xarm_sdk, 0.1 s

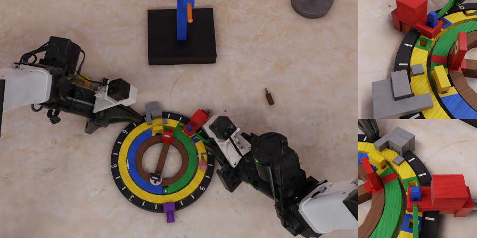R 272 -68 42, 59 63 -51, 73 -68 1, 10. L 338 91 29, -8 -87 -49, -100 10 0, 0. Camera -6 -1 845, 39 0 -92, 0 -100 0
right.set_servo_cartesian([271.9, -68.1, 41.7, 179.1, -59.5, 48.0])
right.set_gripper_position(90)
left.set_servo_cartesian([338.1, 90.9, 28.7, -179.9, -60.6, -95.7])
left.set_gripper_position(0)

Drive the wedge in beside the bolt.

right.set_servo_cartesian([273.0, -67.3, 43.0, 179.1, -59.7, 48.1])
right.set_gripper_position(0)
left.set_servo_cartesian([329.4, 94.0, 18.1, -184.2, -58.1, -91.9])
